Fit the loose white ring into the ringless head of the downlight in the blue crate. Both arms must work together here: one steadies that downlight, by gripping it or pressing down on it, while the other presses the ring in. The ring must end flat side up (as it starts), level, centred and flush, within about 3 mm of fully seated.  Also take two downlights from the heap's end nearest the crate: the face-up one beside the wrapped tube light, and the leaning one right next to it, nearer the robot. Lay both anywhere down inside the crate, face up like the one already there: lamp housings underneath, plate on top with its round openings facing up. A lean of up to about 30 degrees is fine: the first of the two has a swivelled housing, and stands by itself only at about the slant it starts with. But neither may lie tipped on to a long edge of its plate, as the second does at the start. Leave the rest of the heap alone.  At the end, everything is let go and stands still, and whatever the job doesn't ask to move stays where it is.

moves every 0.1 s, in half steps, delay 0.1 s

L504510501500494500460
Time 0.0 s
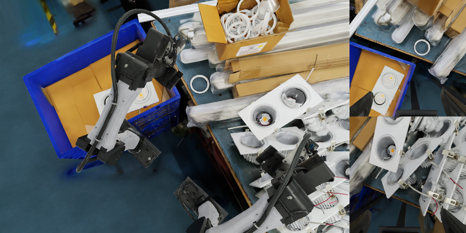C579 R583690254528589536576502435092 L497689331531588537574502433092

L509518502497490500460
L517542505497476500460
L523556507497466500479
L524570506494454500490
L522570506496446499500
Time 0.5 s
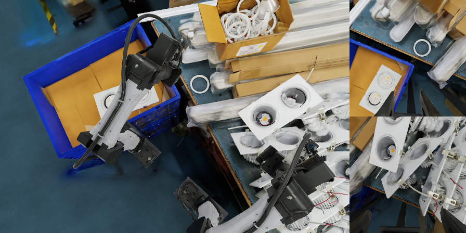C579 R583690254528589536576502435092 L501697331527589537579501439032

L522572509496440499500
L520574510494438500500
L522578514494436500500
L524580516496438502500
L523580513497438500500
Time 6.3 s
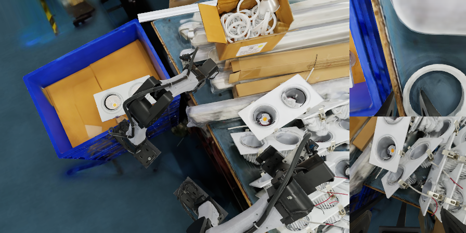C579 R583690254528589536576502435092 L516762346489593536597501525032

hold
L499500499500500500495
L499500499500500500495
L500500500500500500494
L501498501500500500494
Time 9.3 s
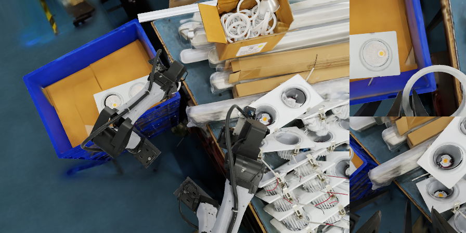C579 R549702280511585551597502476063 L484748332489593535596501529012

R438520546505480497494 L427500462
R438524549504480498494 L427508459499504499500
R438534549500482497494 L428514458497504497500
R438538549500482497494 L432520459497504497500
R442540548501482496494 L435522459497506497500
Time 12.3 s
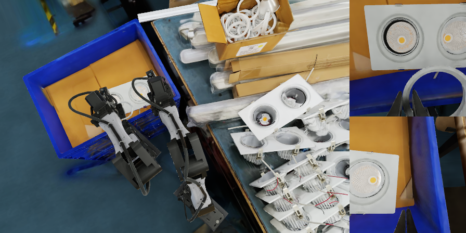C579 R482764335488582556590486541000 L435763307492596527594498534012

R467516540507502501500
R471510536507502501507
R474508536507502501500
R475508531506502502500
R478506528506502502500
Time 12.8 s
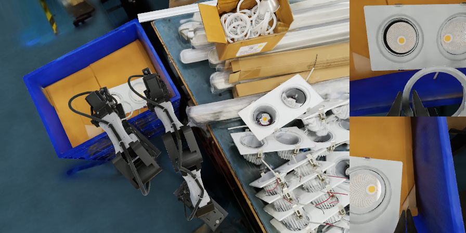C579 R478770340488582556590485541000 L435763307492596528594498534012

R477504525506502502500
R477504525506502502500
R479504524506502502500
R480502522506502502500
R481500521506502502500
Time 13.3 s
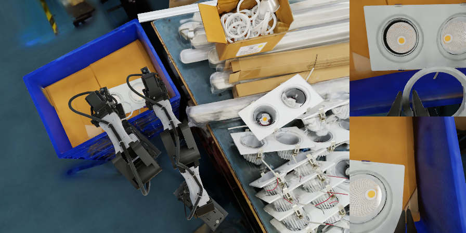C579 R476773342488582556590485541000 L435763307492596528594498534012

R483496519507502501500
R484492518507502501500
R487492515506502502500
R488492516506502502500
R488492516506502502500
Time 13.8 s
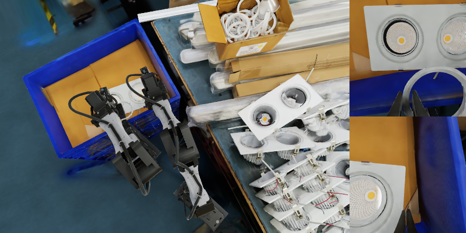C579 R476774343488582556590485541000 L435763307492596528594498534012

R488492516506502502500
R488492516506502502500
R488492516506502502500
R489494512
R493498507
R497500503
hold
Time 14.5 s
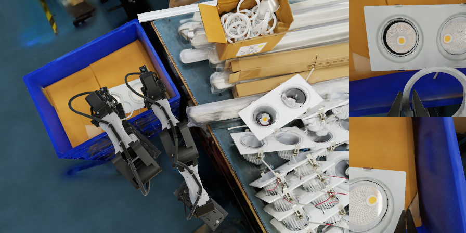C579 R474773345487580558590485540000 L435763307492596528594498534012

hold
R496508502 L493504505
R494518500 L486510509500500503500
R493532496 L469522523
R491544492 L454530528498498506500
R494550489497498497500 L444536530495498506500
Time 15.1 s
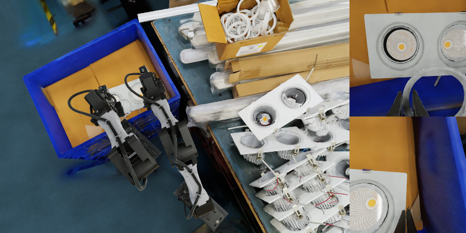C579 R473775345487579559591485540000 L432765311492595531594497534012

R498556485494498498500 L438536534495500506500
R502550486494498498500 L432534538498502509500
R505540486 L430526543499502510500
R505530486 L441514536499502510500
R505524486 L451512529499502510500
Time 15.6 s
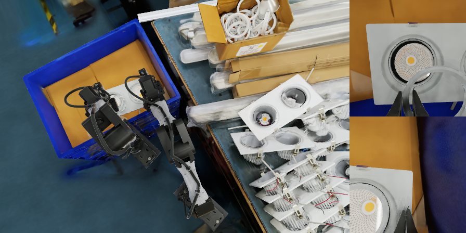C579 R472782345487579559590485540000 L423776317492595529594497535012

R506526484 L453514526499502510500
R507528483494500498500 L456514523499502510500
R506528481494500498500 L460512521498502509500
R506524481494500498500 L466502518499500510500
R506524481494498498500 L467502516499500510500
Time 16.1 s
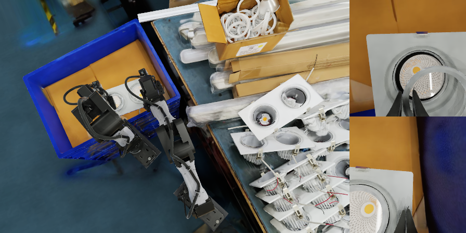C579 R472782346486579560591485540000 L420781321492595529594498534012

R507524480494498498500 L470502513499500510500
R507524480493498496500 L469508510498500509500
R509526478493498496500 L471508512498500509500
R509526478493498496500 L472504510498500509500
R509526478493498496500 L471502509498500509500
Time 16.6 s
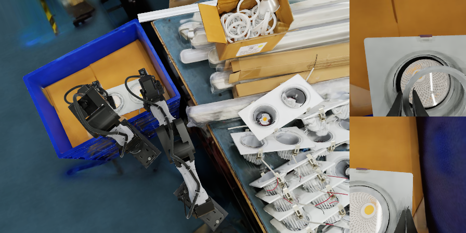C579 R472782346486578561591485540000 L419783322491595529594498534012

R509526478493498496500 L469500510498500509500
R509526478493498496500 L472500510498500509500
R509526478493498496500 L472496510499500510500
R509526478493498496500 L473496506498500509500
R506522481493498496500 L476496506498500509500
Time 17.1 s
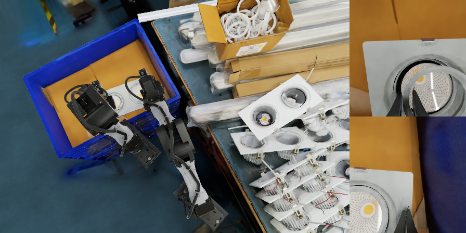C579 R472782346486578561591485540000 L418784322491595530594498534012

R506520481493498496500 L475496504498500509500
R506520484493500496500 L475496504496500507500
R506520484493500496500 L476496503496500507500
R506520484493500496500 L476496503496500507500
R506520484493498496500 L476496503496500507500
R506520484493498496500 L476496503496500507500
R506518484494498498500 L476496503496500507500
R506518484494500498500 L476496503496500507500
R506518484494500498500 L480498501496498507500
R506518484494498498500 L487498499496498504500
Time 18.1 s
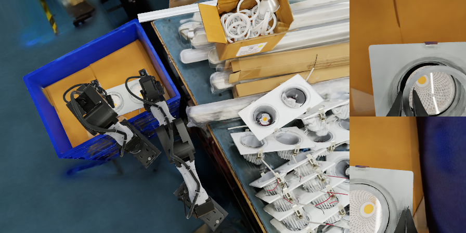C579 R472783346486578561591485540000 L416784323490595530594500533012

R506518484494498498500 L493500499
R506518484494498498500 L494498500
R506518484493498496500 L496498499
R506518484494500498500 L496498499
R505516486494500498500 L496498499
R506518484493498496500 L494498500
R506518484493498496500 L494498500
R505518486494498498500 L494498500
R505516486494498498500 L496498499
R503518484494498498500 L496498499
R505518486494500498500
R506518484493500496500
R506518484493498496500
R505516486494498498500 L495498503
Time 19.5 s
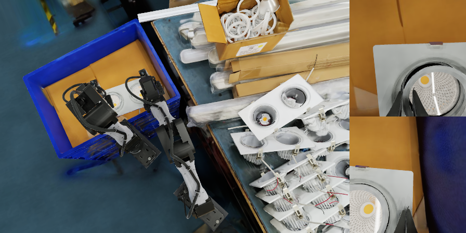C579 R472783346486578561591485539000 L415784323489595529594501534012

R505516486494498498500 L492496503500500503500
R505518486494498498500 L495498503
R503518484494498498500
R505518483494498498500
R506518484494498498500
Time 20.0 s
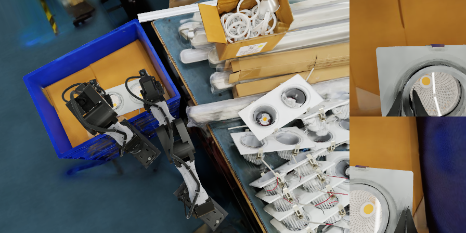C579 R472783346486578561591485539000 L414784323488595529594502534012

R505518483493498496500
R505518483493498496500
R505518486493500496500
R505518486494500498500
R505516486494498498500
R506518484493498496500
R505518486493498496500
R505516486493498499500
R505516486494498498500
R503518484491498498500
R505518486491498498500 L500500500500500500514
R505516486494498498500 L500500500500500500509
R503516487494498498500
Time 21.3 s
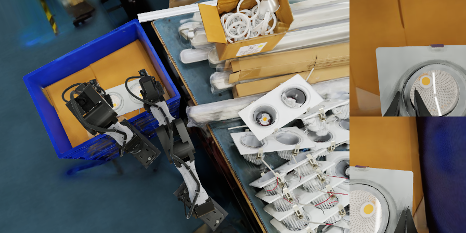C579 R472783346487578561591485539000 L415783323488595529594502534020

R506518484493498499500
R506518484493498499500
R506518484491498498500
R506518484493498496500
R505518486494498498500 L499482499
R505516486494498498500 L499462499
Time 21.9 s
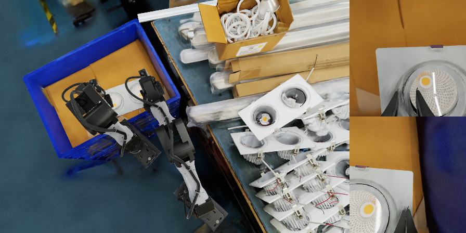C579 R472783346487578561591485539000 L414783323488595529594502534022

R506518484491500498500 L510458506501500501540
R506518484491498498500 L514458520507500504540
R505516486494498498500 L513472519506498502531
R503516487494498498500 L519484514504496498511
R506518484491498498500 L522490511504496498505
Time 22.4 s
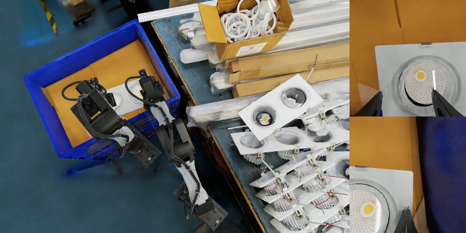C579 R472783346487578561591485539000 L417779323488596527595502532069

R506518484491498498500 L525490511504496498500
R505516486494498498500 L526492507503496497500
R503516487494498498500 L524496503503496497500
R506518484491498498500 L525498498501494496500
R505518486493498499500 L525498498501496496500
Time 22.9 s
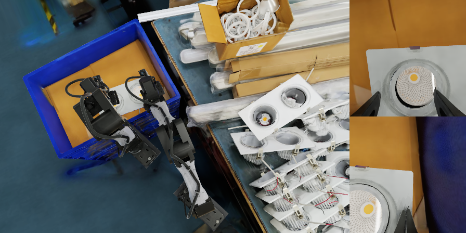C579 R472783346487578561591485539000 L420779326489595528595502532071

R505516486494498498500 L523496501503496497500
R506518484491498498500 L517496499
R506518484491498498500 L514496496
R505518486494498498500 L508494497
R503516487494498498500 L508494497
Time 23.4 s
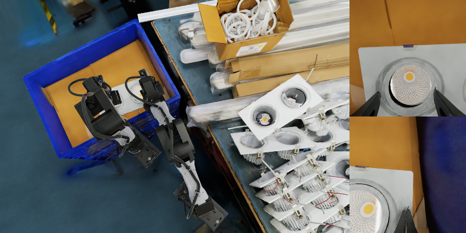C579 R472783346487578561591485539000 L422779326490596527594501533071

R506518484491498498500 L507494498
R506518484493500499500 L508494497
R505516486494498498500 L508494497
R506518484493498496500 L508494497
R506518484493498496500 L508496497
R505518486493498499500 L508496497
R505518486493498499500 L507496498
R506518484491498498500 L507498498
R506518484493498496500 L507498498
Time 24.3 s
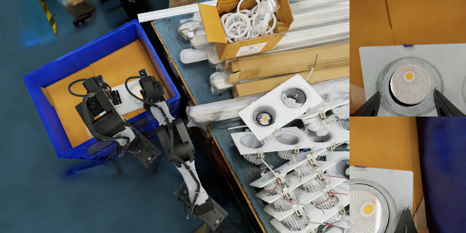C579 R472783346487578561591485539000 L423779326489595528594501534071

R505518486494498498500 L507498498
R505516486494498498500 L506498500
R506518484491498498500 L507496501
R506518484491498498500 L506498500
R505516486494498498500 L506498500
R503516487494498498500 L504498498
R506518484491498498500 L504498498
R505518486493498499500 L504498501
R505516486494498498500 L504498501
R505518486491498498500 L503498500
R506518484491498498500 L503498500
R505516486494498498500 L503498500
R503516487494498498500 L503498500
R506518484491500498500 L503498500
R506518484493498499500 L506508500
R505516486494498498500 L507518498
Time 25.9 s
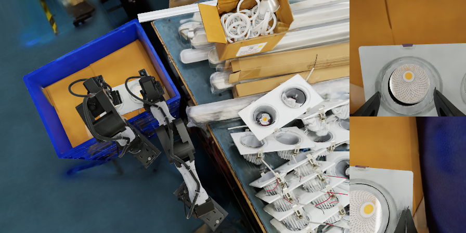C579 R472783346487578561591485539000 L423778326489595528594501534071

R506518484493498496500 L508524497
R506518484493498496500 L511530491
R506518484493498499500 L512526489496500496500
R505518486493498499500 L512524487496500496500
R506518484491498498500 L511524488
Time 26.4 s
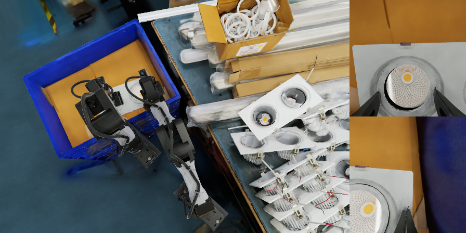C579 R472783346487578561591485539000 L424781326488595530594501534071

R506518484493498496500 L512526487
R505516486494498498500 L512526487
R505518486494498498500 L513526485496500496500
R506518484491498498500 L515526484494500495500
R506518484491498498500 L513522485493500496500
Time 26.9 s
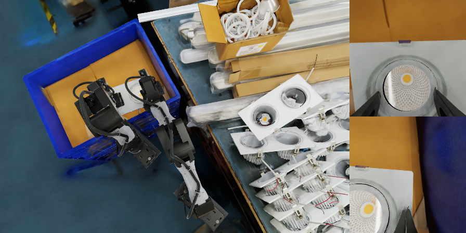C579 R472783346487578561591485539000 L424783325488594531594501534071

R505518486494498498500 L512518487493500496500
R503516487494498498500 L513518485493500496500
R506518484491498498500 L513518485494500495500
R506518484493498499500 L513518485494500495500
R505516486494498498500 L512518484493500493500
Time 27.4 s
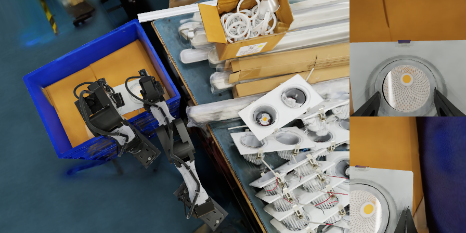C579 R472783346487578561591485539000 L424783325487594531594501535071

R506518484491498498500 L512518484491500495500
R506518484491500498500 L512518484491500495500
R505518486494498498500 L510518485494500495500
R503516487494498498500 L512518487494500495500
R506518484493498496500 L513518485493500493500
R505518486493498499500 L512518484491500495500
R505518486493498499500 L512518484491500495500
R510488480491498498490 L510504485493500496500
R514458475493498496500 L512490487494500495500
R511458478 L509488490494502495500
R515418484500500503500 L510448498497516500500
R516376488504500504500 L512408505498532506500
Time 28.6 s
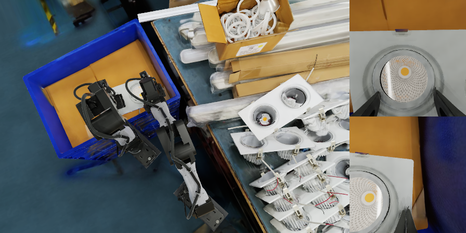C579 R474783340489583555590485541000 L428782320492597524594499534071

R532340482505506510500 L507390522504548511500
R517348507515504513500 L494422537509540514500
R524346503517508517500 L502440525505544510500
R547358486508512518500 L515442510498548506500
R565356469503516518500 L517424517501556508500
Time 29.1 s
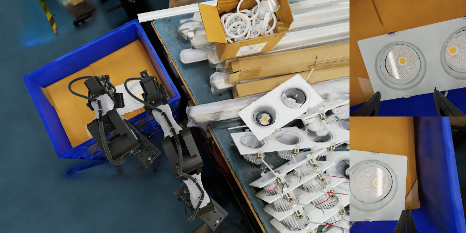C579 R480765332490585552591486540000 L431767319495597522599503511071

R566338473507518522500 L513416528504560511500
R540366490511514521500 L507440525506546508500
R539372486510512519500 L510442522505546507500
R545378470504514520500 L525436514500550506500
R559362461504516520500 L536420516502558507500
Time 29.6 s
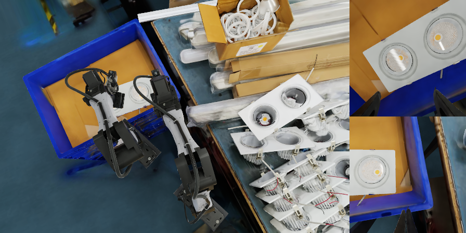C579 R490747324491587548595492532000 L435754320498598521598505481071

R560360462511520521540 L545422521507554507507
R554378460512520516540 L552430519510548504507
R551404452509520514540 L560438513507544501500
R553426446506522511540 L564438512507540498500
R557430444505524510540 L566438513508540499500
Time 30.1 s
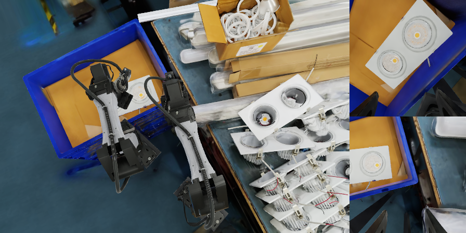C579 R500731315492587549598497522058 L445743321502598522588508454078

R559430443506524508524 L569438513508538499500
R559428443509526508509 L570438511507536498500
R561430440510526506500 L569438510505534497500
R563432441509528505500 L567438509505532497500
R566436441509528502500 L567438509505532497500
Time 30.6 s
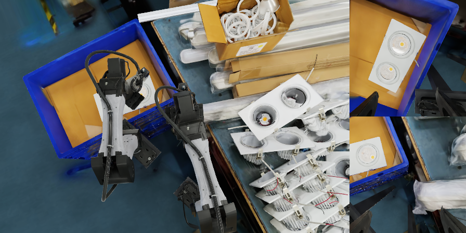C579 R510724301496588547600500509091 L460732320508597521572509431078

R566438441509528502500 L568438507505532497500
R566440441509528502500 L568440507504530498500
R566440441509528502500 L571446504503530497500
R564442439509526502500 L570450503501530499500
R563446438509526502500 L569450500501528499500
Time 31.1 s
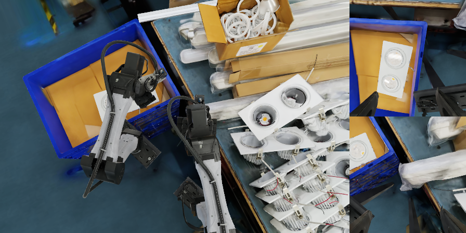C579 R522716287503590544600500493091 L476720319515597521550511414078

R561446437510526501500 L573460495500528497500
R561446437508526499500 L579470489501526496500
R563448435508526499500 L581478484501526496500
R561448437508526499500 L582480482500524494500
R560444438511526499500 L584482483500522494500
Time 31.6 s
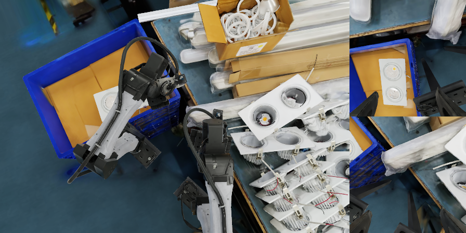C579 R532711274509591540598499479091 L491714316521596518531511405078

R559440440511524499500 L584484483500522494500
R562440445514528499500 L587482483501522493500
R562442448515528498500 L588482485504522493500
R560448447515528498500 L591482484502522491500
R560452447515528498500 L590484483501522493500
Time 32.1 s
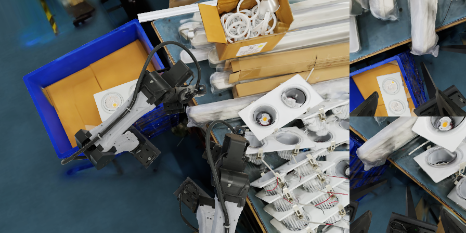C579 R547707259519592533589498455091 L509712309528595513510510401078

R560454447515528498500 L591484482501524493500
R558456447515528498500 L592484480501524493500
R555458447514526496500 L592482480502526491500
R553458449515524495500 L594482479501526493500
R553458449514524493500 L595484477499528492500
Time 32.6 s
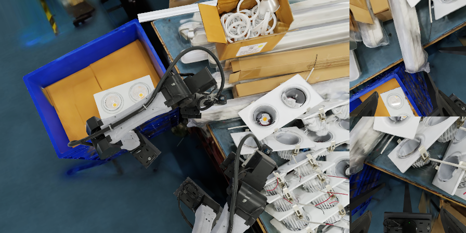C579 R560706248525593527576499435091 L525710305532594509494512401078

R553458449514524493500 L598486477501530490500
R553458449512524492500 L598490477499532489500
R554460451512522492500 L598490477501534490500
R556464451509524492500 L594500484501536487500
R558464452508524491500 L592508493502536483500
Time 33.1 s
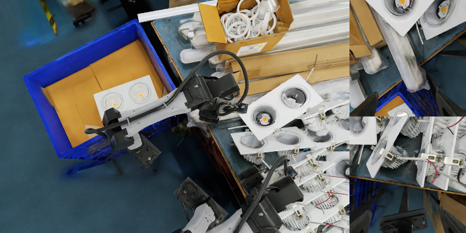C579 R574704234531593521556500417091 L544709300539592503475514404078

R558464452508524491500 L585512498502536483500
R559462451506524490500 L583514496502538480500
R563460449508526488500 L585516498502540480500
R564460452506526487500 L579518498502540480500
R568460450506528487500 L578522499500540482500
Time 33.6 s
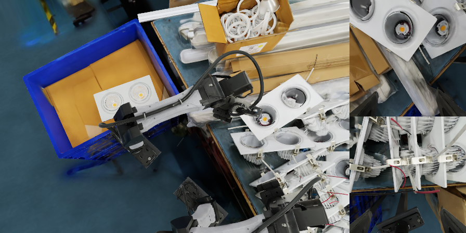C579 R586703222532594513536500407091 L560712301551586497459521411078

R568460448505530486500 L579520501502540480500
R569460446503530487500 L579518501502538480500
R547462462503522487500 L583520506503540479500
R531464477502514486500 L586522512504542477500
R518462486503510484500 L579520514503538479500
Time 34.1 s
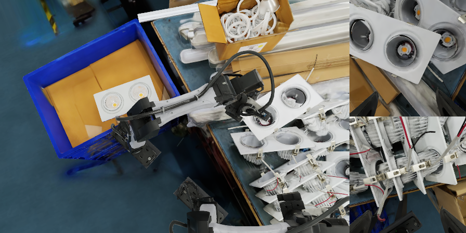C579 R596703214532594508522501402091 L574717301558580487445528422078

R515460489502508483500 L572524521503536481500
R512464492503506484500 L568520526505532483500
R512466492503506484500 L566520529503530484500
R511466494502506486500 L555518525503526487500
R509466492502506486500 L542514519502522489500
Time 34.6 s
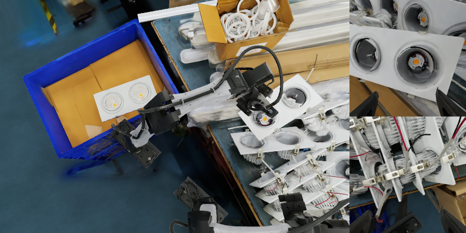C579 R596702213533594508520501402091 L587722306562575479434535433078

R509466492502504486500 L534512516501518490500
R510466495502504486500 L529512515501516493500
R510466495502504486500 L526514515501514493500
R511466494502504486500 L523518513500512494500
R511466494502504486500 L521518513498512496500
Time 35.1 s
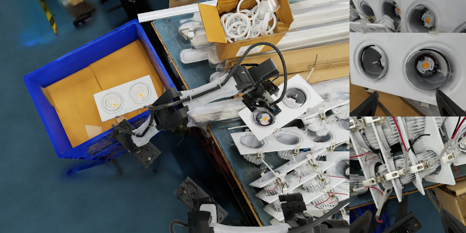C579 R596702213533594508520501402091 L592723308564573475431540440078

R510466495502504486500 L522516514498510496500
R508466494502504486500 L518514513498510496500
R511466494502504486500 L515514510497508497500
R511466494502504486500 L512514511497508497500
R510466495502504486500 L510514509497506497500
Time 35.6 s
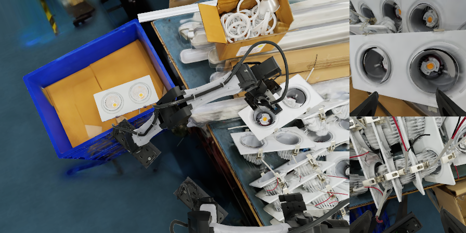C579 R596702213533594508520501402091 L595724309564572473429542443078

R510466495502504486500 L506514508
R508466494502504486500 L505514507
R508466494502504486500 L506514508
R510466495502504486500 L505514507
R510466495502504486500 L506514508
R509466492502504486500 L506514508
R508466494502504486500 L506514508
R510466495502504486500 L506514508
R508466494502504486500 L506514508
R508466494502504486500 L506514508
R510466495502504486500 L506514508
R510466495502504486500 L505512507
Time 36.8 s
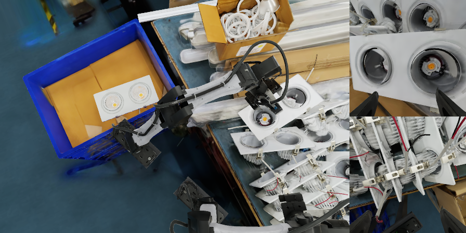C579 R596702213533594508520501402091 L595724310564571472429542444078

R509466492502504486500 L504504501
R509466492502504486500
R510466495502504486500 L501496499
R510466495502504486500
R510466495502504486500
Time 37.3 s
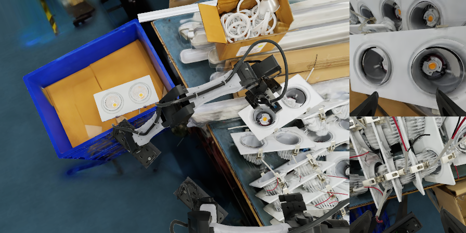C579 R596702213533594508520501402091 L596726310564571471429542444078

R508466494502504486500
R499444492503504481500 L514508496
R488428489503504479500 L529518494499500501500
R477414490504504477500 L545534489496500502500
R473412492504502474500 L549544484493500505500
R474418493504500474500 L545542476493500505500
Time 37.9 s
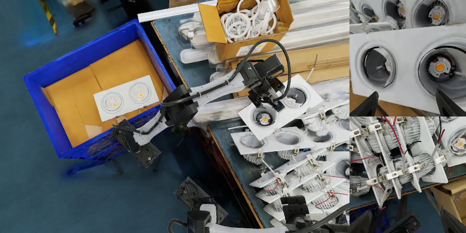C579 R595693212540591507518500402091 L602729312565570471429543444078

R479436497504500480500 L538532472495500503500
R483454501505498486500 L528522474
R487464502505498488500 L524516479
R487468502504498490500 L523514483
R490468502502496489500 L520514486
